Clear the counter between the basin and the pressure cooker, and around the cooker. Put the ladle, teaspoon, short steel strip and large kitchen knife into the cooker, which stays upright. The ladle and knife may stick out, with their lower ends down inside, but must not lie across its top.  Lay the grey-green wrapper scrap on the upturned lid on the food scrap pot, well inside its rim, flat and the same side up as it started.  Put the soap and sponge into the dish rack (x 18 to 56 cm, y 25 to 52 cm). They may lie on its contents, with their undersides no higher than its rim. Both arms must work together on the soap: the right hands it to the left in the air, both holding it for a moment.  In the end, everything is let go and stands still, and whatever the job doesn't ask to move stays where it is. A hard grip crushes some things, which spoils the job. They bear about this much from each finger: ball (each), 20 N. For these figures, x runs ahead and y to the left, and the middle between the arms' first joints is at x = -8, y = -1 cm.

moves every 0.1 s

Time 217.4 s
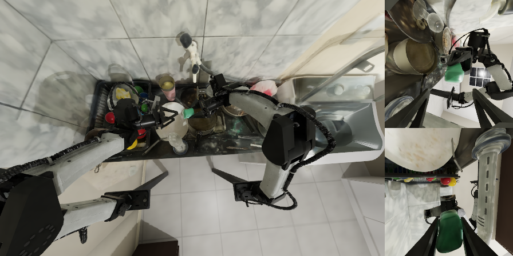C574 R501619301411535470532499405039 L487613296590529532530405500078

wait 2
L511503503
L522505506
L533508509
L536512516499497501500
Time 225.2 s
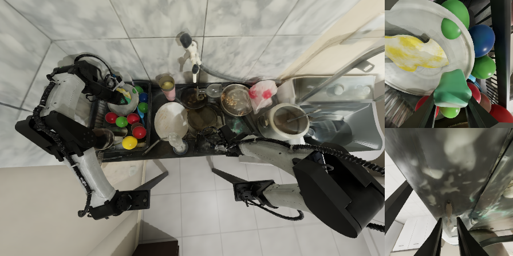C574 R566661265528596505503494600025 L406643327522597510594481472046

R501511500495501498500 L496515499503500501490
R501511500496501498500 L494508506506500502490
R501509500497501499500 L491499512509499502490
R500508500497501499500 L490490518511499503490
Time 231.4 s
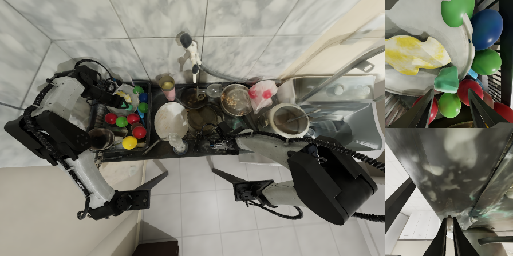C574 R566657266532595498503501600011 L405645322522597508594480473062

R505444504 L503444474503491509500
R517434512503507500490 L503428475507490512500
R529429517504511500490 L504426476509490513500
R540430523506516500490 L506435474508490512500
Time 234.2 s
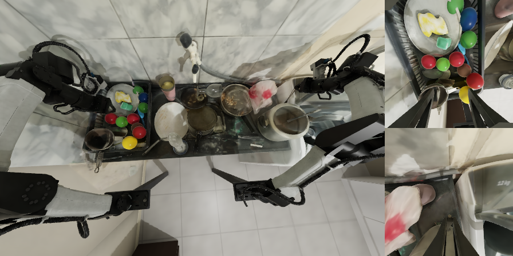C574 R651621345504585553600500491011 L409612302502599516600500490062

R507532513498501499490
R508529511498501498490
R507528508497501498490
R506528506496501497490
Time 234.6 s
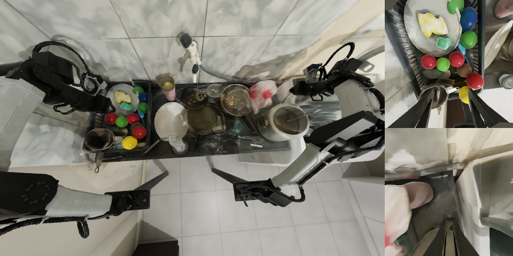C574 R652629346503587550600501491011 L409612302502599516600500490062

R506528505495501497490
R504530503494501497490
R503531502494500498490
R501524502495500498490
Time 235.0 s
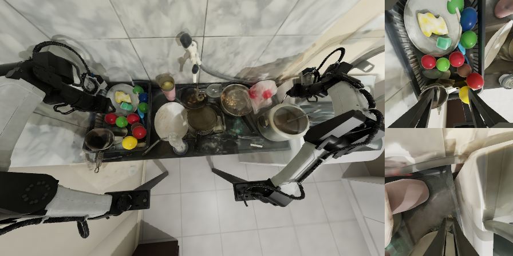C574 R654636346504589545599501490011 L409612302502599516600500490062

R500517503497500498490
R500510504499500497490
R500507505500499497490
R500507505500499497490
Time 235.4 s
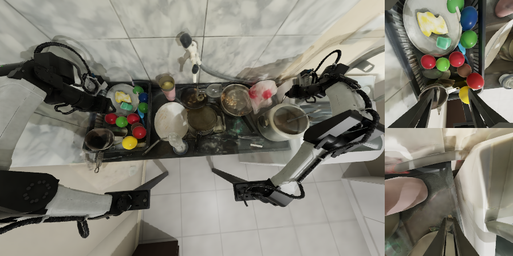C574 R654638346504590544599501489011 L409613302502599515600500490062

R500507505
R500506505
R500506505
R501505504
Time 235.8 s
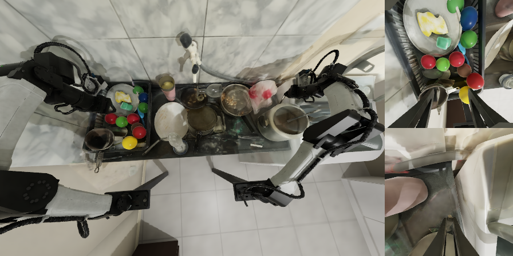C574 R653639346504590543599500490011 L409613302502599515600500490062

R502503503
R502501502
R502500501
hold
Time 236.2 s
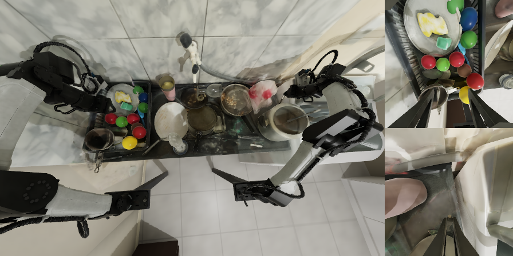C574 R653639347505590544600499490011 L409612302502599516600500490062

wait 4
R499501499500503504490
R498502499500505507490
R496502498501507509490
R494501497501509511490
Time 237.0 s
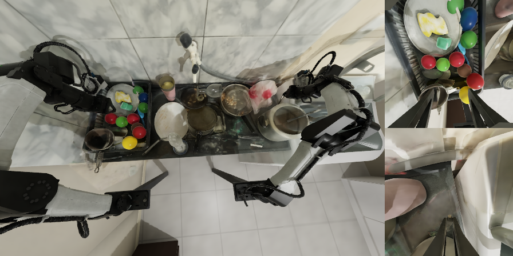C574 R653641347505590544599501488011 L409612302502599516600500490062

R489499496502509512490
R485500496502508513490
R483498496501508512490
R484488500503508509490
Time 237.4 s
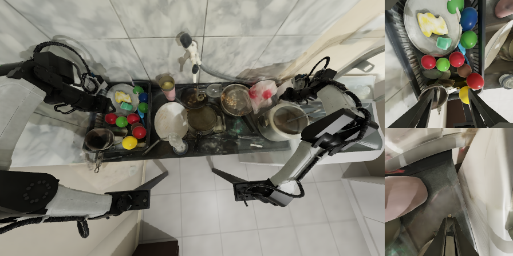C574 R651646345501591541598508480011 L409612302502599516600500490062

R485484502503507507490
R482484501502506507490
R481482502502504507490
R480481501501504506490
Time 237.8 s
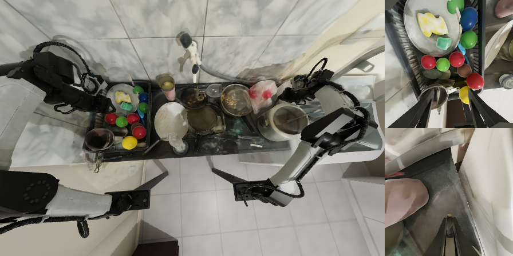C574 R649647346501591541596511475011 L409612302502599516600500490062

R479482499500503506490
R479483498499503506490
R480483496498503506490
R483483495498503506490
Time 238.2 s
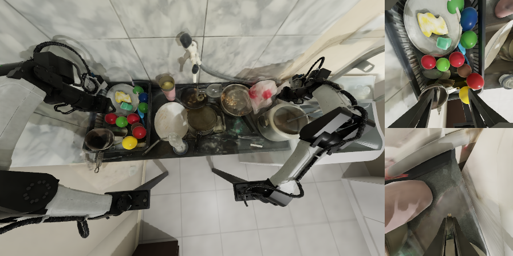C574 R647648347500591541596512474011 L409612302502599516600500490062

R486483494498502505490
R489482493499502505490
R490482493499502504490
R490482493499502504490
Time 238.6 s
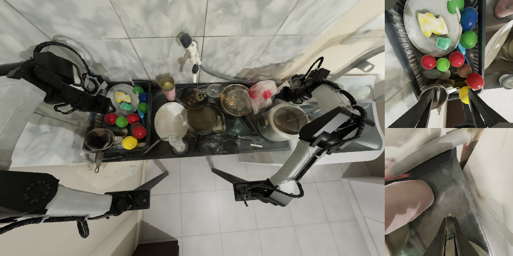C574 R646648347499591541595513473011 L409612302502599516600500490062

R491482494499501504490
R492484496
R495488500
R497491502
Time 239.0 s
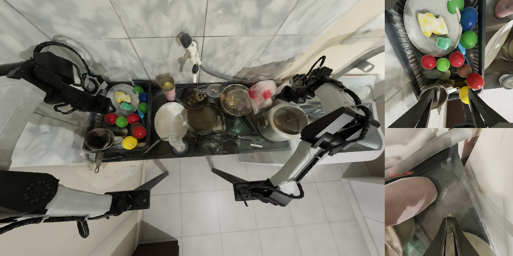C574 R644645345497592539595515471011 L409612302502599516600500490062

R499493503
R500496503
R501498502
R501498502
